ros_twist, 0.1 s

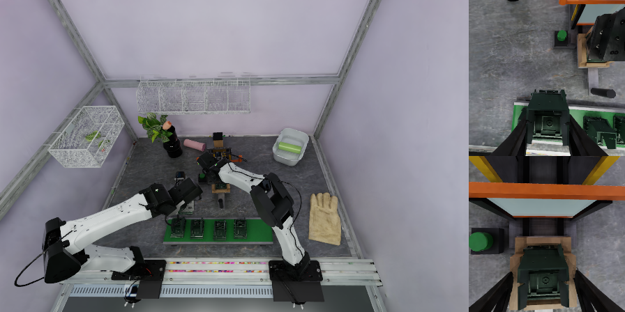R 386 1 84, 48 2 -87, 7 -100 2, 72. L 220 130 169, 51 5 -86, 7 -100 -2, 46. Camera -128 -87 884, 63 2 -77, 1 -100 -2

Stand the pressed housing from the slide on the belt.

right_twist: {linear: {x: 0.006, y: 0.018, z: 0.000}, angular: {x: 0.08, y: 0.04, z: 0.16}}
right_gripper: {position: 0.072}
left_twist: {linear: {x: 0.000, y: 0.000, z: 0.000}, angular: {x: 0.00, y: 0.00, z: 0.00}}
left_gripper: {position: 0.000}
